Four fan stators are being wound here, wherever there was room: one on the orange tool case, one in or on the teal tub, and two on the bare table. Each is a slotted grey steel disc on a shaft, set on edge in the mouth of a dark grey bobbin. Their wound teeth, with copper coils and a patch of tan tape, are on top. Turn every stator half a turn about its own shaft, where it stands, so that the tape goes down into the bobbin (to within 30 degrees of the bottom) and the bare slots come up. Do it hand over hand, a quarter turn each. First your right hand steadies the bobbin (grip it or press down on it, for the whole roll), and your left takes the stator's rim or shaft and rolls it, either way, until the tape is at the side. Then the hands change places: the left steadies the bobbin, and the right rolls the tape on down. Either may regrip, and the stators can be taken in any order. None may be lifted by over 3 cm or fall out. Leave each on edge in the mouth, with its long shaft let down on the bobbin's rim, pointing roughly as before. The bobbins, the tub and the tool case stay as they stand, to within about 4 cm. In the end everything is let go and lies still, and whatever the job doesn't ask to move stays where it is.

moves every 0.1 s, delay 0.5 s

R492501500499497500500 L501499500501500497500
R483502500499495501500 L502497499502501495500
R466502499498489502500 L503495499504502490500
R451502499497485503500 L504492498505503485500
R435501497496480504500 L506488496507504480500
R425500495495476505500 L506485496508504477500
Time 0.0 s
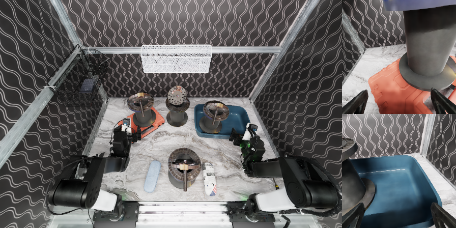C552 R602672359519523595598504480094 L440670365493526596599512504095

R417499494494474505500 L508480495510506474500
R415498494493473506500 L510476496511507473500
R414497497491474506478 L514472495511509471488
R414500498489476506478 L518470495511512470488
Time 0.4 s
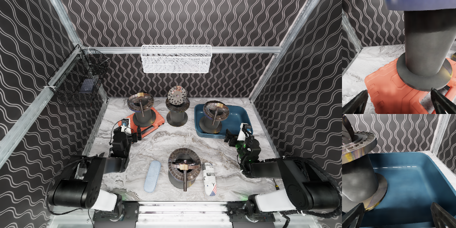C552 R588674359505527596600505494094 L441670365497526597600501503095

R416503504487478505462 L520467493511514470479
R418510508484480503473 L521466492510515470485
R421511515483483503461 L522464491510516471478
R421509519484485503473 L523462490510517472485
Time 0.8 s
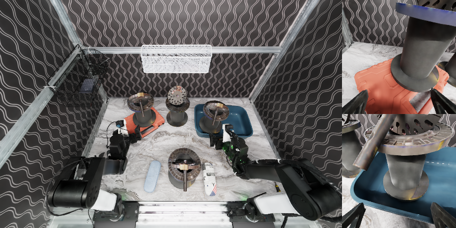C552 R560675357475534591597509523084 L443668363506521598597477498089

R421508521484487504472 L521463489508517474482
R421508520485487504484 L520464489507517475489
R422506517485488505494 L517467491505516477494
R422506513486488506500 L516470493504515478500
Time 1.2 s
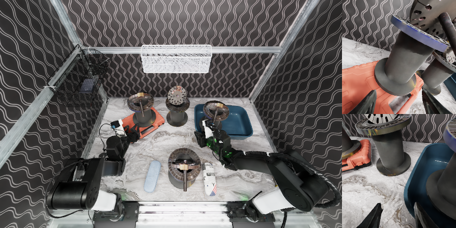C552 R533674360454542579589516543034 L448662362522510597586450486062

R426506510485490509500 L515473498502515480500
R431506509485491510500 L515474502501514482500
R441507509484494512500 L514478507500513484500
R449506509483496513500 L513482509498512486500
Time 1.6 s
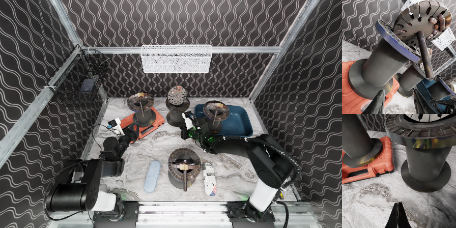C552 R507675370442548566581525553001 L454654360537499593568431473044

R460505506485498512500 L511487508498510489500
R468504505486499511500 L510488507499508492500
R478503502489499508500 L508491505500506494500
R483501501492499506500 L506492504500504496500
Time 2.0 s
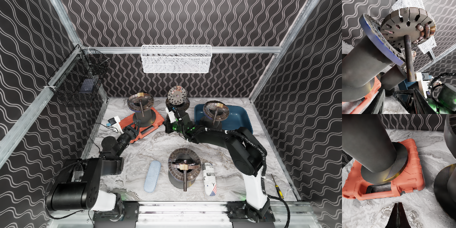C552 R484675376432548555573539556001 L458649360547492588550420466044

R489501499495499504500 L503492503501503498500
R491501498497499503500 L502492502502502499500
R493502498498498502500 L502493502
R493502498 L502494501
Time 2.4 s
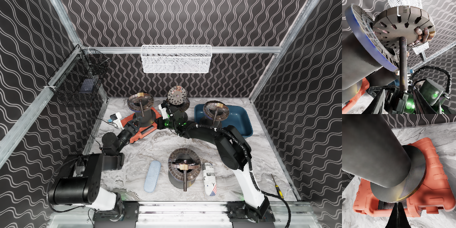C552 R474676379427547550568553551001 L460647362552490585539414466044

R493502498 L501494502
R494502499 L501495501
R495502499 L501497501
R496501498
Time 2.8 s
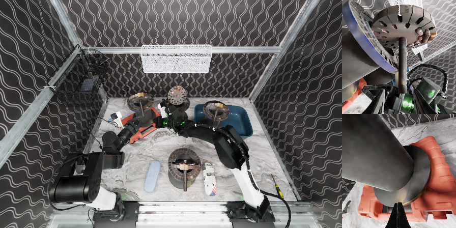C552 R473675379426546548567556549001 L460646363553490584537414466044

R497499499
R498498500
hold
hold
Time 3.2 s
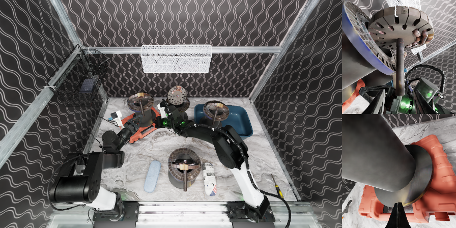C552 R472676379425546547566557549001 L461645363554489584537414465044

R501502500
R501502500
R501502500
R501502500
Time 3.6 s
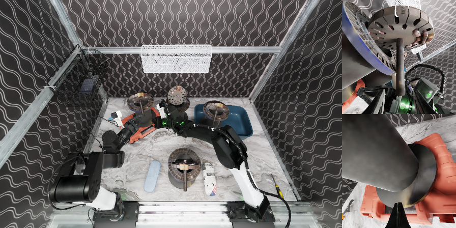C552 R471676379424546547565557550001 L461645363554489583537414465044

hold
R501502500
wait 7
R495503502 L501500502
R489505505 L502500504
R487506506 L504500507
R486504506 L507500508
R493505502499501499500 L507500508
R497509500498501498500 L505500508
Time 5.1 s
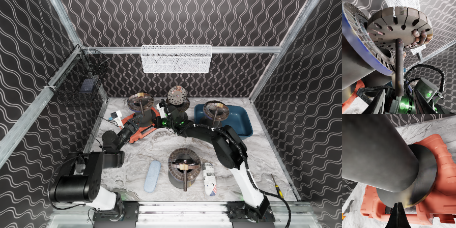C552 R471676379424546546565557550001 L461645363554488583537414464044

R505526495494502494500 L503502506500499500500
R509542491491502491500 L502502505
R513556487488502487500 L501503503
R517570483484502484500 L500500502
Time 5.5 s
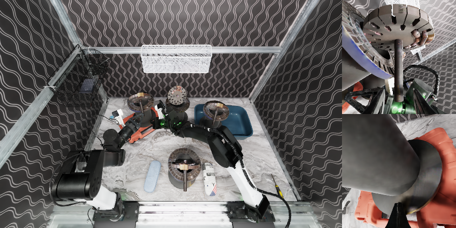C552 R467680380424547545565558550001 L463644365555488582536414463044

R517569484485502484505
R517568484485502484505
R516567484485502485500
R516567484486501485500
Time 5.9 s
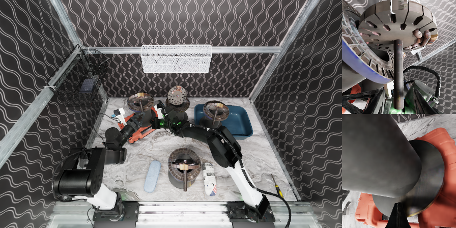C552 R467680380424547545565558549001 L464644367555488582536414463044

R516567484486501485500
R516567484486501485500
R517567484486501484500
R517567484485501484500
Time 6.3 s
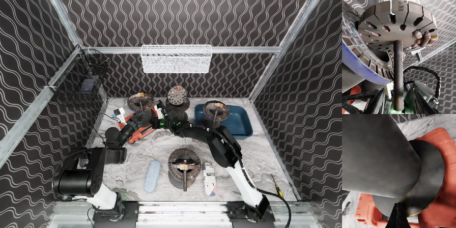C552 R467680380424547545565558549001 L464644367555487582536414463044

R516567484486501484500 L501501500500500501460
R517567484486501485500 L501501500500500501460
R517567484486501485500 L500501500500500501478
R517567483486501485500 L500501500499501500487
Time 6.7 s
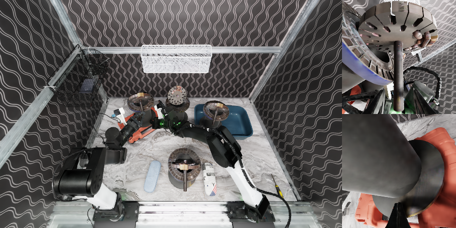C552 R467680380424547545565558549001 L464644367555487583536414463044

R517568483485501484500 L500501500499501500487
R517568483485501484500 L501501500499501500487
R517568483485501484500 L499502501498499503490
R517567483486501485500 L498503502496497505490
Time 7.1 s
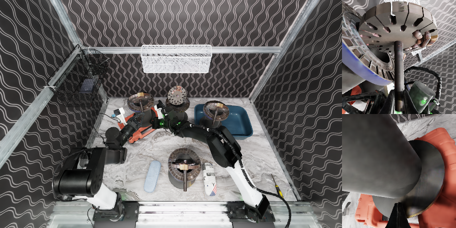C552 R467680380424547545565558549001 L464644367554487583536415463014

R517567484486501484500 L498503501494494510490
R517567483486501484500 L498503501492491514490
R517567483485501484500 L497504501492488519490
R517567484486501484500 L496504501492487523490
R517567483485501484500 L495505501492486526490
R517567483485501484500 L494505501492485528490
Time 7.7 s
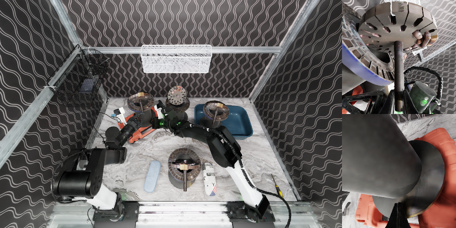C552 R467680380424546545565558549001 L463644368554491584540415465014

R517567483485501484500 L493506500492484530490
R517567483485501484500 L492506500492483531490
R517567483485501484500 L491505499492482533490
R517567483485501484500 L490505498492481534490
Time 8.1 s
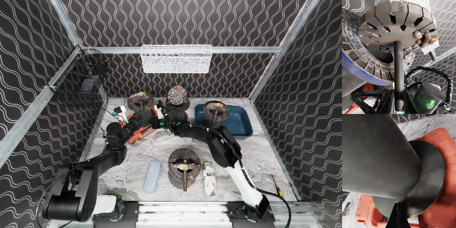C552 R467680380424546546565558549001 L464644368544506589558422476014

R518567483485501484500 L489504497492481534490
R518567483485501484500 L488502497491482534490
R518567483485501484500 L488501497491482535490
R518567483485501484500 L488500498492482535490
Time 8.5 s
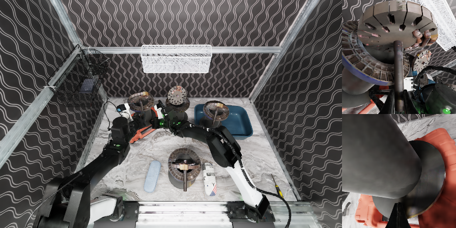C552 R467680381424546546565558549001 L464644368527523594580440492014

R518567483485501484500 L488499498492482534490
R518567483485501484500 L488498498493482534490
R518567483485501484500 L490498498494483531490
R518567483485501484500 L492498498495485529490
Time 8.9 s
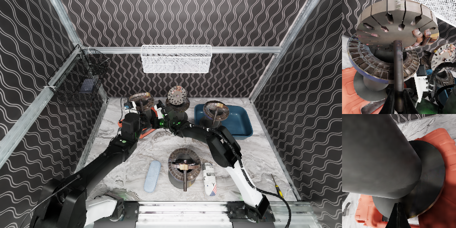C552 R467680381424546546565558549001 L464645368503536593594468510014

R518567483485501484500 L493498499496489522490
R518567483485501484500 L495497499497492516490
R518567483485501484500 L495497499498495510490
R518567482485501484500 L496497500499496507490
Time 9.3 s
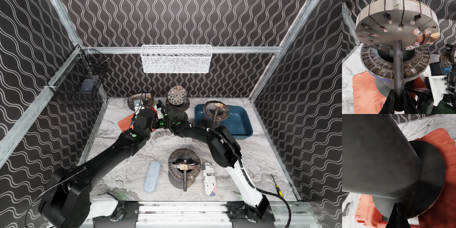C552 R467680381424546546565558549001 L463645368476540589597499526014

R518567482485501484500 L496497500500498505490
R518567482485501484500 L497497500501498504490
R518567482485501484500 L497497500501498503490
R518567483485501484500 L497497500501498503490
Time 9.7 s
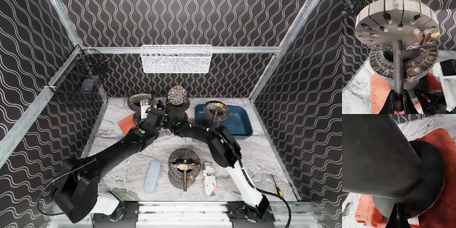C552 R467680381424546546565558549001 L463645367462538585593517534014

R518567483485501484500 L497497500
R518567483485501484500 L498497500
R518567483485501484500 L498497500
R518567483485501484500 L498497501
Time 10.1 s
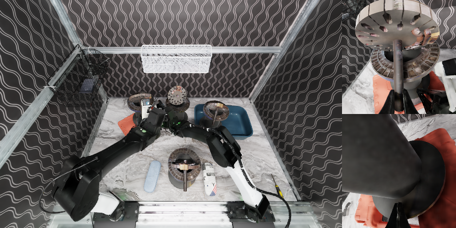C552 R467680381424546546565558549001 L462645367461537584592519534014

R518567483485501484500 L499497501
R518567483485501484500 L499497501
R518567483485501484500 L499497501
R518567483485501484500 L499497501
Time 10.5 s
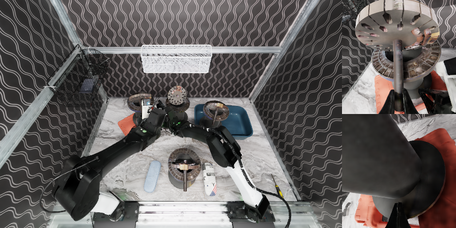C552 R467680381424546546565558549001 L462645367460537584591522534014

R518567483485501484500 L499497501
R518567482485501484500 L499497501
R518567483485501484500 L500497501
R518567483485501484500 L500497500
R518567482485501484500 L500498500
R518567482485501484500 L500498501
R518567482485501484500 L500498501
R518567483485501484500 L500498501
R518567483485501484500 L500498501
R518567483485501484500 L500498500
R518567483485501484500 L500498500
R513547487489501489500 L500497500501500499535
R509528491494501493500 L500498500501500499535
R505510495498501497500 L501500498499501499525
R501492499501500500500 L502507494495502500500
R505488497 L504508487493503501500
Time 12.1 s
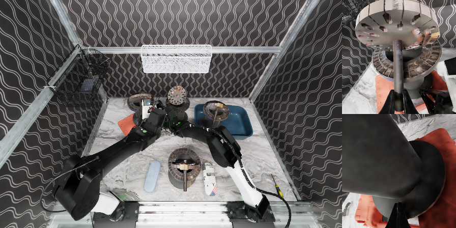C552 R467680381424546546565558549001 L462645367459536584591522535014

R509483494 L506507482493504500500
R519478488499502495500 L508510471489510495500
R528473483498504491500 L507516463484515490500
R530464478500504486518 L498535464478515478500
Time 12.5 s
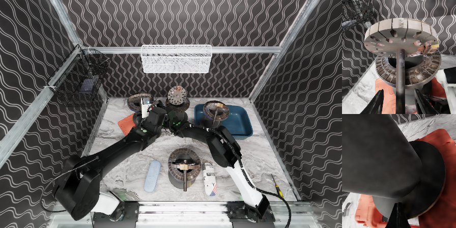C552 R467680381424546546565558550001 L462642368458532585591519538047

R526455476503503483518 L491556468472515470500
R517448473507501482527 L484572481469509461485
R510449469509499480518 L484577489469504455485
R506451470511499479516 L493569498473502449473
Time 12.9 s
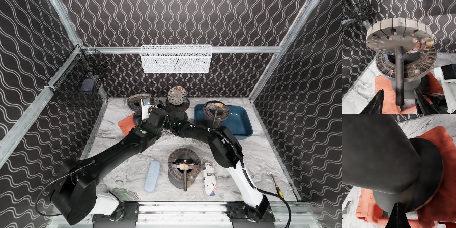C552 R470680377426550545567557547001 L463639363464536586593514533047

R505450473513501479508 L501562504476500445480
R502446477515505483505 L504558511479499443482
R500441481517508486500 L507550516482498442491
R493437491518513494500 L507539520486498448500
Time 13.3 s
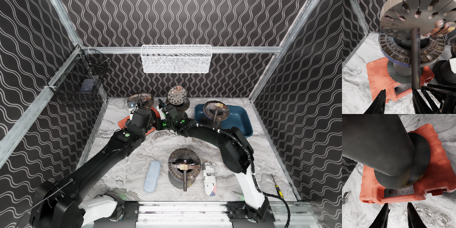C552 R475671369436562546576544547036 L454649360483558580595487530033

R489435501518517501500 L508529523490499453500
R491447512516519506500 L511516521494501464500
R495466519512520508500 L512511517496503472500
R500489519506517505500 L514506509497505480500
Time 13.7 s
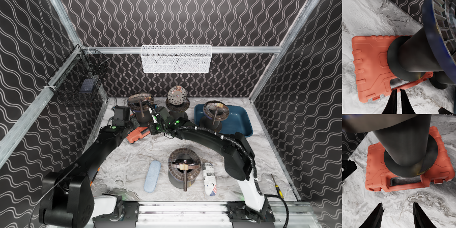C552 R471663360448568552582524551043 L446666366508573568574450545002

R501495517504513504500 L513506504497505485500
R502490511504509504500 L511506498497505489500
R503484506504506504500 L510507495496504492500
R502482504504504504500 L509507493496504493500
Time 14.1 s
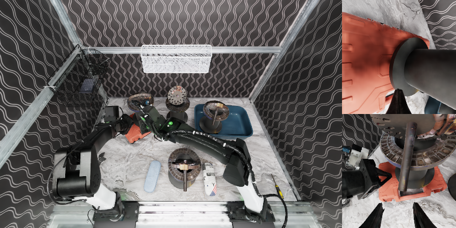C552 R464645359452555568587519545043 L443674374528571564550432554001

R501482503504503504500 L509508493495504494500
R501482503503503504500 L509508492495504494500
R501482503503503504500 L508509492495504494500
R501483502503502504500 L507509492495503495500
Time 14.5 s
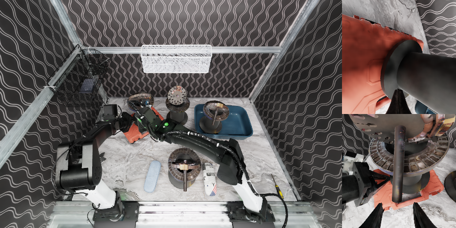C552 R465648363459555573591519537043 L444673377534568565545427552001

R500487501502501503500 L505508492496502496500
R500490500 L504505494497501498500
R501492500 L502504496
R501493499 L501504496
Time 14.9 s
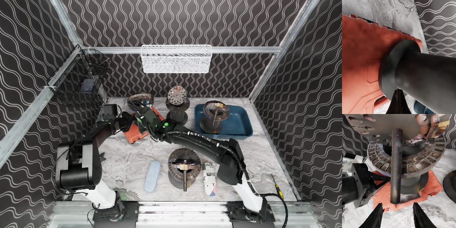C552 R465647363459554574591519536043 L445673377537567565544426551001

R501494499 L500503497
R501494499 L500503498
R501494499 L500503498
R501494499 L500502498
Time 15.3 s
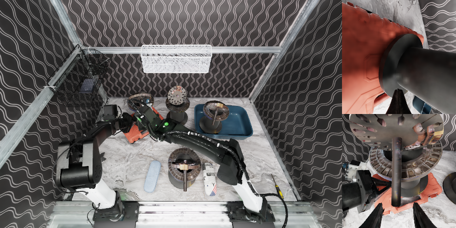C552 R465646364459552575591520535043 L446674376540567562542426553001

R501495499
R501495499
R501496499
R500499500
